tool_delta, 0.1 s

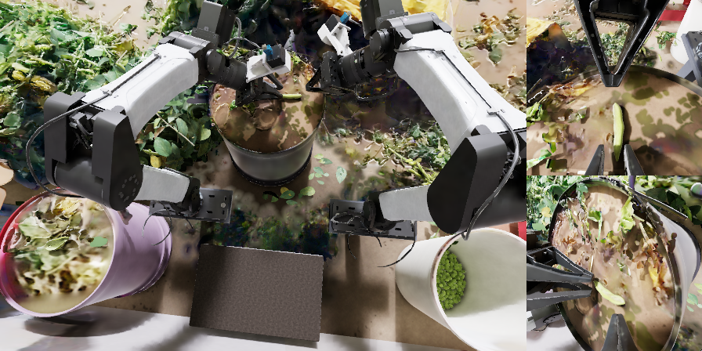R 77 566 336, -67 73 11, 74 65 18, 1. L 4 584 337, 80 60 -2, -4 2 -100, 20. Camera 923, -5 97 24, 100 5 0

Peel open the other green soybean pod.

R500500500500500500501 L489502507498497498499
